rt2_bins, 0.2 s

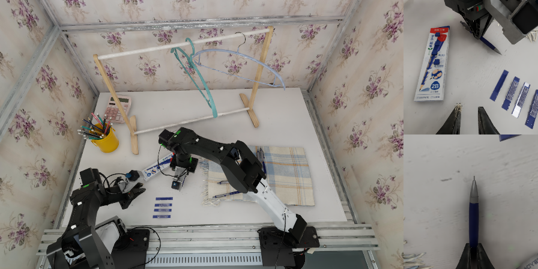R 256 82 20, -13 4 -99, 26 96 1, 8. L 176 243 76, 43 -66 -62, -84 -55 0, 21. Camera -129 -7 923, 54 1 -84, -1 -100 -2

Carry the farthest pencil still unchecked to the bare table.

0 128 128 128 128 128 128 255 128 128 128 128 128 128 195
